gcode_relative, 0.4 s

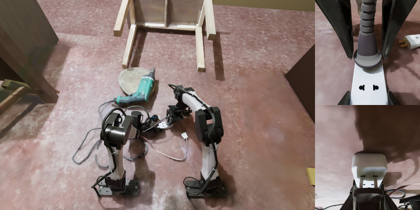R 364 -40 57, -19 43 -88, -94 -34 4, 36. L 346 9 19, 28 -89 -36, -95 -30 2, 44. Camera -103 28 943, 55 0 -84, 1 -100 1

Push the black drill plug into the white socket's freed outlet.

T1 G91 G1 X0.4 Y-0.1 Z-0.7 A0.0 B0.0 C0.0 S0.0
T2 G91 G1 X0.0 Y0.0 Z0.0 A0.0 B0.0 C0.0 S0.0
